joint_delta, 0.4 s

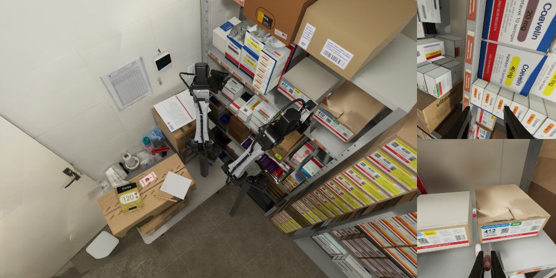R joints -22 50 94 -56 0 0, 202 -249 519, 91 -37 -19, -38 -92 0, 10. L joints 33 54 91 -70 44 -75, 221 171 450, 88 -25 -40, 43 6 90, 39. Camera -493 -194 1407, 37 24 -90, 55 -84 0

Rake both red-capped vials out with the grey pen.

R504498496496509499490 L500500500500500500501
